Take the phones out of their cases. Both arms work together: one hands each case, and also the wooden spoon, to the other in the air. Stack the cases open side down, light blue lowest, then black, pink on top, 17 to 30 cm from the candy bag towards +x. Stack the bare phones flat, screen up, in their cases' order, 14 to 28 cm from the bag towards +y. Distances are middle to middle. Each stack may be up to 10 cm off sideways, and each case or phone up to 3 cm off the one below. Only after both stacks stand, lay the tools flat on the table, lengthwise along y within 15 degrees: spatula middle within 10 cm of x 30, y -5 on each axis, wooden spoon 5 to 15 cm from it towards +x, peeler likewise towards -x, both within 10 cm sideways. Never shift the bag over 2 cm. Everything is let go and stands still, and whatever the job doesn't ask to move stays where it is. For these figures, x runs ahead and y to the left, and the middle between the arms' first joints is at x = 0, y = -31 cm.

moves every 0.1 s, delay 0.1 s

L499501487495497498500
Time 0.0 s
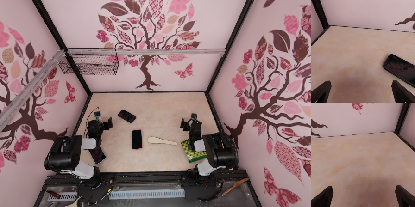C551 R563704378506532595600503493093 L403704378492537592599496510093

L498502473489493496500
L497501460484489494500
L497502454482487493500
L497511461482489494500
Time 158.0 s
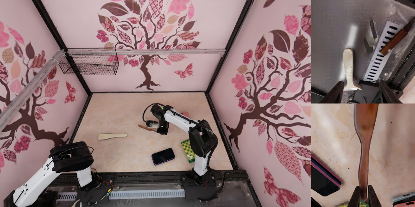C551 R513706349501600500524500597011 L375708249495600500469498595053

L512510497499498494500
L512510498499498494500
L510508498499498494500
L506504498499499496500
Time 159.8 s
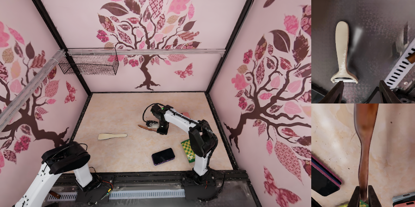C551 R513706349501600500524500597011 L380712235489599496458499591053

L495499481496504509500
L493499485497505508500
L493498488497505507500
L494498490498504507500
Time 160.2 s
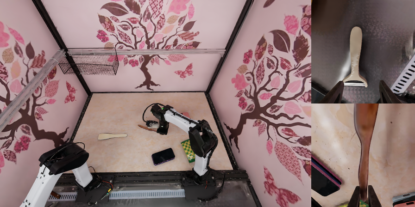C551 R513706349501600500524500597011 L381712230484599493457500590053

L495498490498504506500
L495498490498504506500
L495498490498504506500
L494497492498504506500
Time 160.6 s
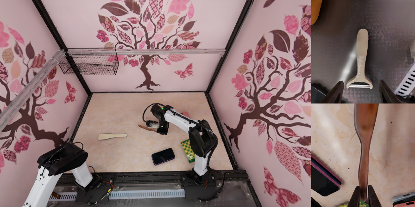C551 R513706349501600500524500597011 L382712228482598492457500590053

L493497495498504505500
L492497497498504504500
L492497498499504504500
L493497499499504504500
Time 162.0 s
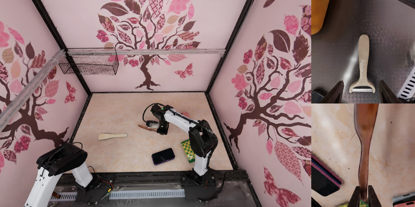C551 R513706349501600500524500597011 L381712226477597490460500592053

L487522497501501501500
L487524499
L488521498
L490518497
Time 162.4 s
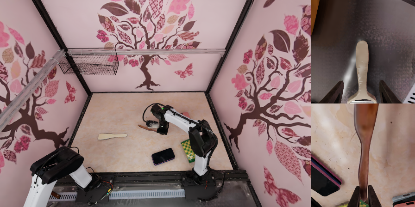C551 R513706349501600500524500597011 L377718225477597492463499593053

L493517498
L495516498
L496515499
L497514500
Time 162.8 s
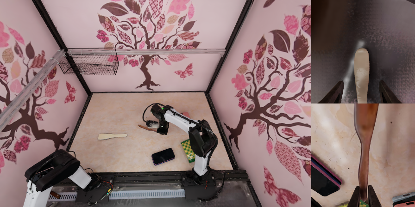C551 R513706349501600500524500597011 L375723224476597491463499593053

L498512501
L499511502
L500510502
L501510503
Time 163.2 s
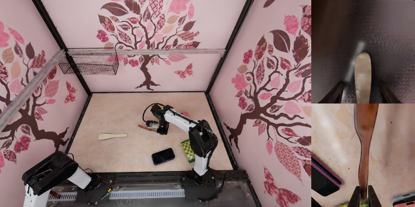C551 R513706349501600500524500597011 L374724223475596490462500593053

L502510504
L502510506503499498500
L503510506503499498460
L503510506503499498460
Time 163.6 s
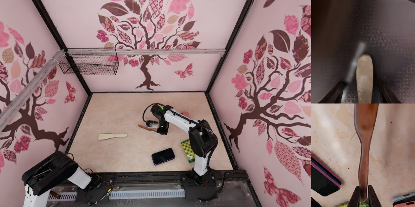C551 R513706349501600500524500597011 L374724223474596489462501593035

L504510507503499498471
L505510508504499497487
L505510508504499497487
L505509508504499498487
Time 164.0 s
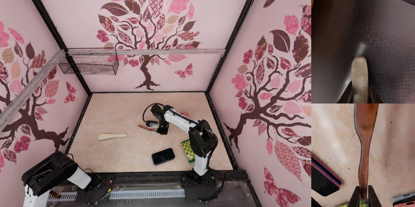C551 R513706349501600500524500597011 L373724223474596488462501593019

L505505508504499497490
L505501508503498496490
L505492508503498496490
L505483507503498497490
L504472505502498497490
L502464500
L502472499
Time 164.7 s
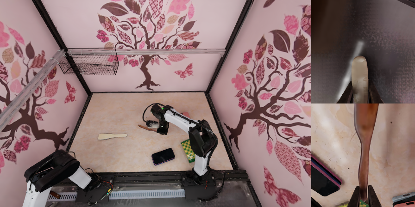C551 R513706349501600500524500597011 L374719224475596491463499593019

L503484501
L505495504502498497490
L504497503501498497490
L503496500
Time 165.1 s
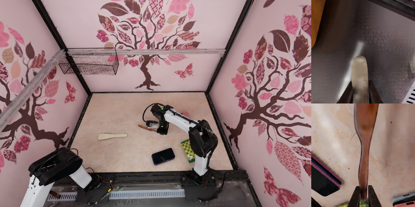C551 R513706349501600500524500597011 L374716225476597492463498593019

L502496498
L501496497
L500496496
L500497497
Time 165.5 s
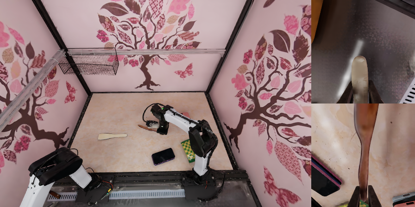C551 R513706349501600500524500597011 L375715225477597492461499592019

L500498498
hold
hold
hold
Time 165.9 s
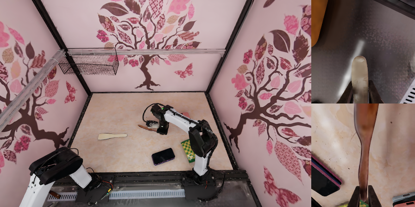C551 R513706349501600500524500597011 L375715225478597491461500592019

L505494509
L510487519
L516483530501501500490
L520485540503501499490
L524493548507501497490
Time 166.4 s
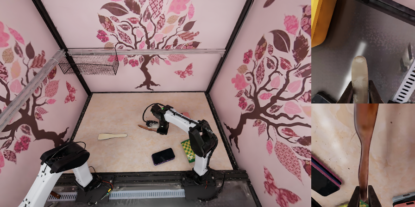C551 R513706349501600500524500597011 L377706228474595485461504592019

L520503540508501496490
L509507542510502494490
L499509545511503493490
L494509551511503493490
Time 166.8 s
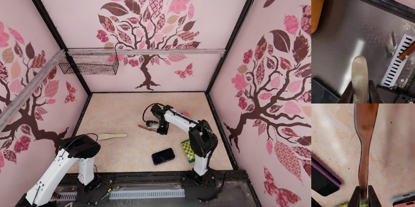C551 R513706349501600500524500597011 L378703240475596490466501594019

L492508549510500493490
L491510546509498492490
L489512544509497491490
L495511529506495492490
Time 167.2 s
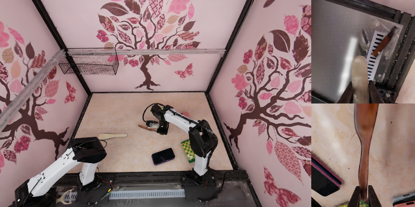C551 R513706349501600500524500597011 L371703255479598498474496596019

L497510528504495492490
L496508530503495492490
L493507539502498492490
L496506527502496493490
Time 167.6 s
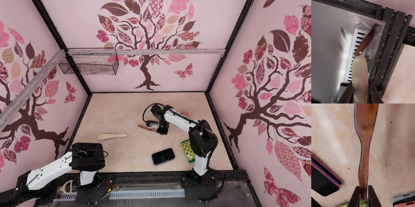C551 R513706349501600500524500597011 L368704266484599501476495597019

L499503526500495494490
L499502529499495495490
L500503539498499494490
L501503527499497495490
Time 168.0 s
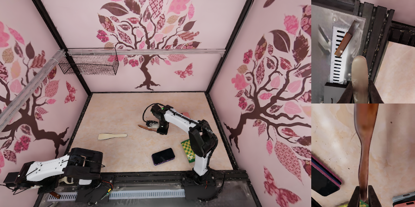C551 R513706349501600500524500597011 L366704278487599502480495598019

L505504525498495495490
L507503527497495496490
L510504537496498496490
L508503525496497496490
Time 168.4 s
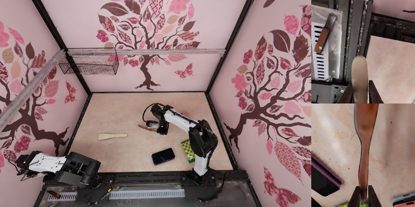C551 R513706349501600500524500597011 L367705290490599501483497599019

L510504522496495497490
L514504524495495498490
L518504532494498499490
L514504522495497499490
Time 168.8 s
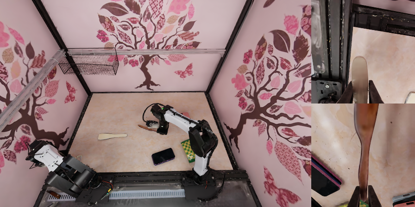C551 R513706349501600500524500597011 L372705302490600499487500599019

L515504518495495500490
L518504519494495501490
L525504527494499502490
L518504517495497501490
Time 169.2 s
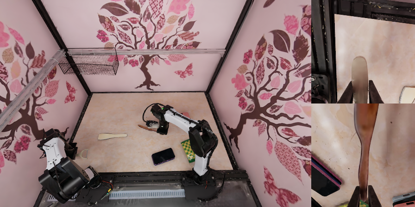C551 R513706349501600500524500597011 L377705311489599498490501599019

L519505513495496502490
L522505513495496503490
L530505520495499504490
L521505513496497503490
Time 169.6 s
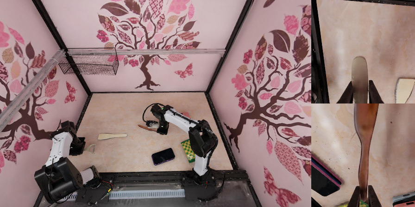C551 R513706349501600500524500597011 L386705319486599497494502600019

L520505509496496504490
L524505508497496506490
L533505513497499507490
L523505508497498505490
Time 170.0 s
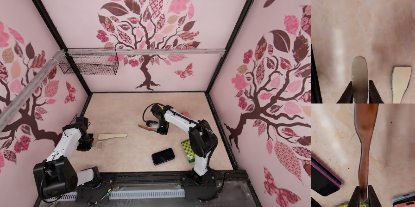C551 R513706349501600500524500597011 L396706324482598498497502600019

L520510505498496506490
L522515503499496506490
L531519505500500507490
L524529501499498506490
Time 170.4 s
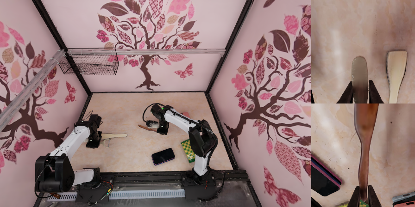C551 R513706349501600500524500597011 L406707329479598501500499600019

L511535495497496506490
L501537491496495505490
L498532492497496504490
L498527493498498504490
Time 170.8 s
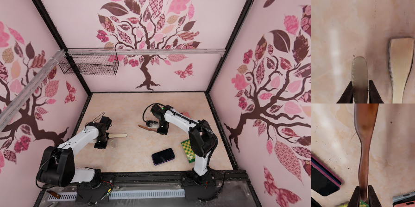C551 R513706349501600500524500597011 L411716330477597501498499600019

L496524492497499503490
L494522489496499503490
L493520488495499503490
L493517487495499503490
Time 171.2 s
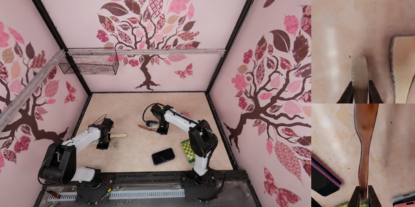C551 R513706349501600500524500597011 L411720331477597503497496600019

L493517487494500504490
L493518486494500504490
L493516485494500504490
L493515485494500503490
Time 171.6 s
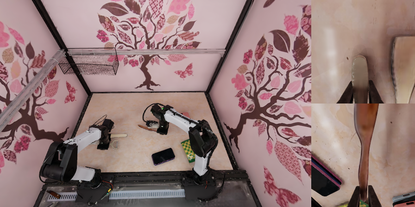C551 R513706349501600500524500597011 L411722331476597503497496600019

L493514485494500503490
L494513485494500503490
L493512484493500503490
L493511484493500503490
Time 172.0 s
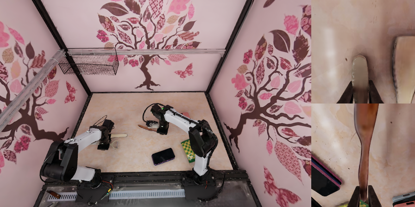C551 R513706349501600500524500597011 L411723332476597504497495600019

L493511484493500503490
L493511484493500503490
L494509485494500503490
L496504491496500502490
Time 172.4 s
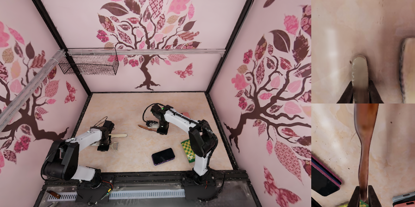C551 R513706349501600500524500597011 L410725330474597501497498600019

L498503493497500501490
L500503494497500500490
L500503494497500500490
L500503494
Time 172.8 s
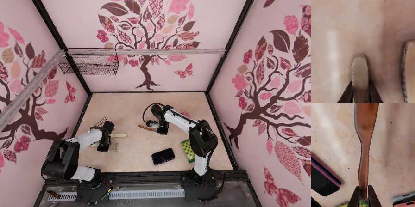C551 R513706349501600500524500597011 L409725329473596501497498600019

L501503494
L501503494
L500500497499500500534
L500498501500500500534
L500495501501500500525
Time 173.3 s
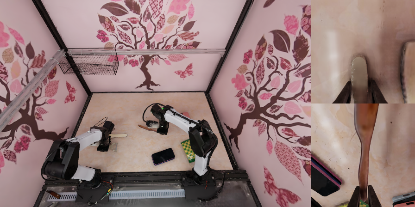C551 R513706349501600500524500597011 L409725330473596502497498600051

L501493501
L502484503502500499500
L502476507503500499500
L504464510504500498500
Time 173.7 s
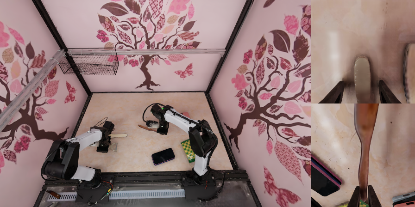C551 R513706349501600500524500597011 L409724328472596499497500600051

L506456515505500498500
L517449522504502495500
L528446526502504492500
L537454528501505489500
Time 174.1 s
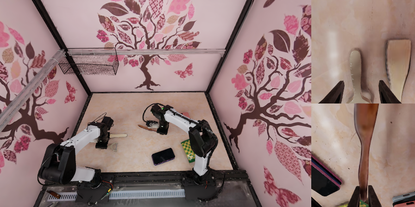C551 R513706349501600500524500597011 L412711334475597504499496600051

L540467526499505488500
L539478521497504488500
L529485514498502491500
L531483516500503490500
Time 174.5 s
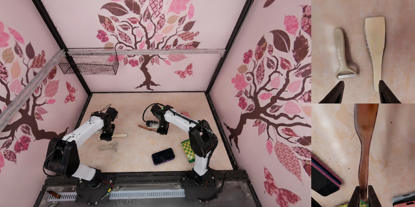C551 R513706349501600500524500597011 L423704343484599502505499600051

L535481518500503490500
L543478524501504488500
L534482520502503490500
L534483516501503490500
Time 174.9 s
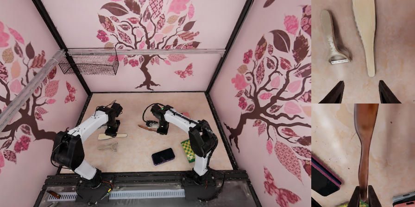C551 R513706349501600500524500597011 L432701348491600502509499600051

L537483515499503490500
L545480520500504488500
L536483516501503490500
L536483512500503489500
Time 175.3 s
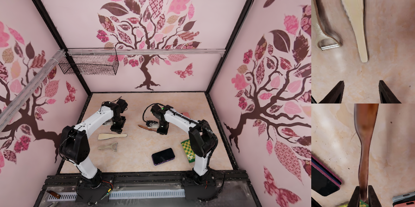C551 R513706349501600500524500597011 L442699353499600500514500599051

L539482511499503489500
L547481515499504488500
L538484511500503489500
L534486507499502490500
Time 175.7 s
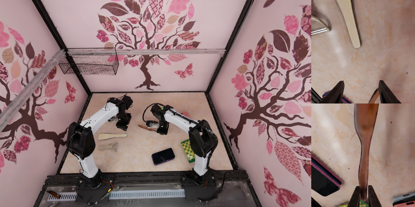C551 R513706349501600500524500597011 L453697357506600499518500598051

L531487504498502491500
L532486507499502491500
L532487506500502491500
L526487504500502492500
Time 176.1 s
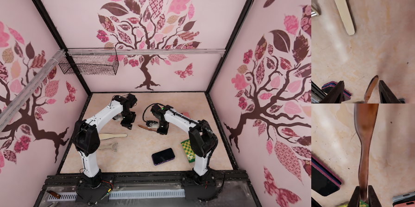C551 R513706349501600500524500597011 L460696358511599495521502598051

L521487504500501493500
L518490504501501493500
L516493503501500494500
L516494503501500494500
